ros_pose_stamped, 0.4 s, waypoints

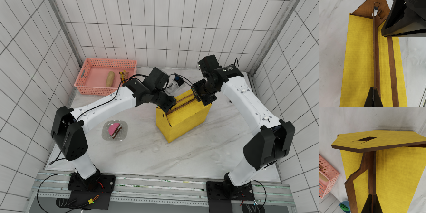R 345 -145 214, 30 21 -93, -76 -54 -37, 2. L 307 -45 215, 29 -62 -73, -80 -58 17, 2. Camera -145 0 856, 56 3 -83, 5 -100 1
right_pose: {position: {x: 0.3449, y: -0.1449, z: 0.2137}, orientation: {x: -0.874, y: 0.449, z: -0.087, w: 0.167}}
right_gripper: {position: 0.0024}
left_pose: {position: {x: 0.3069, y: -0.0454, z: 0.2154}, orientation: {x: 0.842, y: -0.397, z: 0.280, w: 0.233}}
left_gripper: {position: 0.0024}

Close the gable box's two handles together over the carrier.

right_pose: {position: {x: 0.3412, y: -0.1476, z: 0.2131}, orientation: {x: -0.873, y: 0.453, z: -0.085, w: 0.159}}
right_gripper: {position: 0.0316}
left_pose: {position: {x: 0.3111, y: -0.0402, z: 0.2185}, orientation: {x: 0.840, y: -0.399, z: 0.280, w: 0.240}}
left_gripper: {position: 0.0318}
